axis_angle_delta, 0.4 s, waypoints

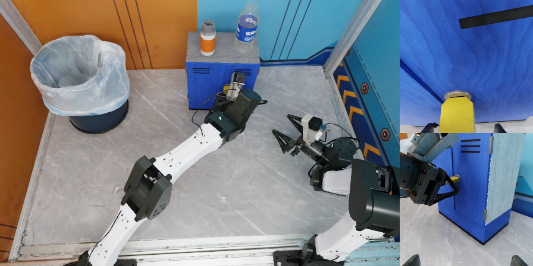R 392 -269 149, 75 67 0, 67 -75 -1, 75. L 513 -101 152, 89 -2 -46, -12 -97 -20, 50. Camera 2 18 860, 47 -3 -88, -5 -100 0

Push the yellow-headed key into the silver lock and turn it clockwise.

right position: 0.0 0.0 0.0; rotation: 0.57 0.82 -0.01 0.2; gripper: 7.6
left position: -3.9 0.1 4.0; rotation: -0.72 -0.69 0.02 2.7; gripper: 7.9
